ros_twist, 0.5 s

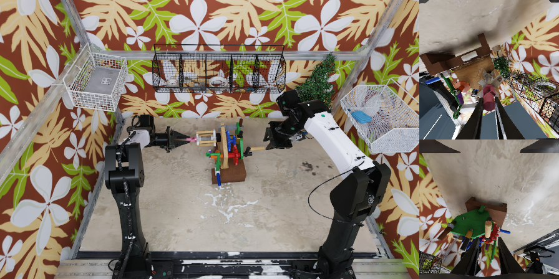R 398 -143 223, 22 31 -92, -95 -13 -27, 31. L 490 178 141, 17 -96 -22, 93 8 36, 16. Camera -125 85 874, 64 -1 -77, -1 -100 0

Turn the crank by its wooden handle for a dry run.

right_twist: {linear: {x: 0.010, y: 0.021, z: -0.057}, angular: {x: 0.00, y: 0.02, z: 0.01}}
right_gripper: {position: 0.032}
left_twist: {linear: {x: 0.000, y: 0.000, z: 0.000}, angular: {x: 0.00, y: 0.00, z: 0.00}}
left_gripper: {position: 0.000}
